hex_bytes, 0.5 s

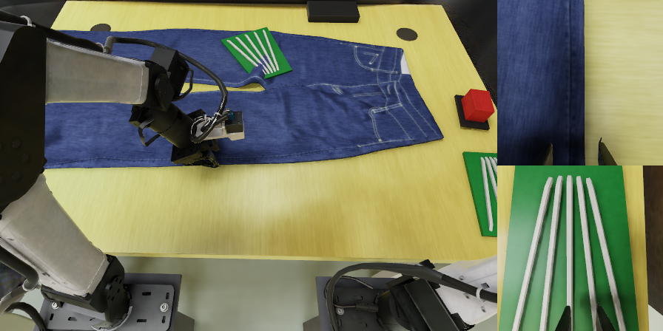R 525 518 228, 6 90 43, 100 -4 -7, 18. L -73 529 345, 50 87 3, 2 2 -100, 35. Camera 558, 0 86 52, 100 0 0

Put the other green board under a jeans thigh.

7F87FE8187FE7FB804CD67FE7FB8027E58037FEA22
